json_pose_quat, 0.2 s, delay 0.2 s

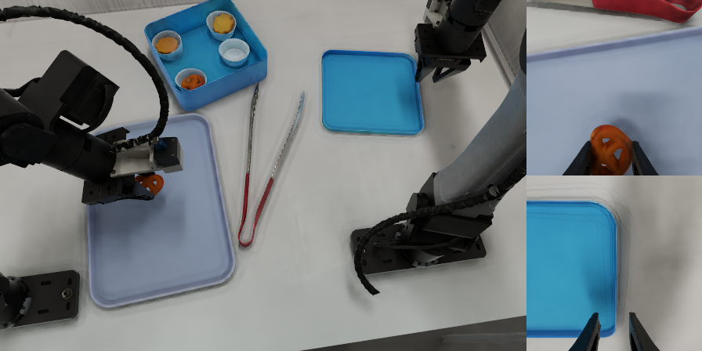R 284 -405 57, 0 1 -100, -19 -98 -1, 28. L 144 96 58, -2 -42 -91, -100 8 -2, 36. Camera -100 -52 597, 40 -6 -92, -14 -99 0
{"right": {"position": [0.284, -0.405, 0.057], "rotation": [0.004, -0.995, 0.096, 0.001], "gripper": 0.028}, "left": {"position": [0.144, 0.096, 0.058], "rotation": [0.151, 0.663, -0.718, 0.150], "gripper": 0.036}}

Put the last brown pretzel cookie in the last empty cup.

{"right": {"gripper": 0.029}, "left": {"position": [0.218, 0.052, 0.115], "rotation": [0.148, 0.693, -0.688, 0.157], "gripper": 0.000}}
